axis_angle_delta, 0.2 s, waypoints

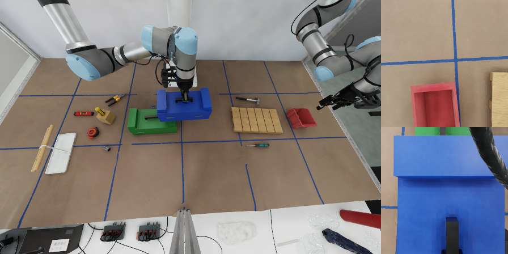R 440 17 256, 0 -1 -100, -100 -4 0, 15. L 510 807 241, 3 4 -100, -6 -100 -4, 88. Camera 856 -3 807, -42 7 -91, 6 100 5

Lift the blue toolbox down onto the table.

right position: -1.1 10.0 -1.0; rotation: 0.33 -0.07 -0.94 1.4; gripper: 0.0
